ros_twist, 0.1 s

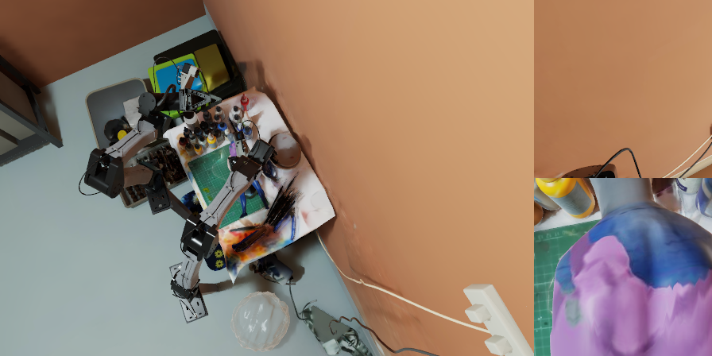R 339 143 145, -9 54 -84, 99 -5 -14, 54. L 315 283 374, 88 -41 22, -36 -29 89, 92. Camera 272 -289 1450, 10 25 -96, 93 -36 0

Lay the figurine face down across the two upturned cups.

right_twist: {linear: {x: -0.001, y: 0.007, z: -0.098}, angular: {x: 0.01, y: -0.06, z: 0.12}}
right_gripper: {position: 0.013}
left_twist: {linear: {x: 0.000, y: 0.000, z: 0.000}, angular: {x: 0.00, y: 0.00, z: 0.00}}
left_gripper: {position: 0.092}
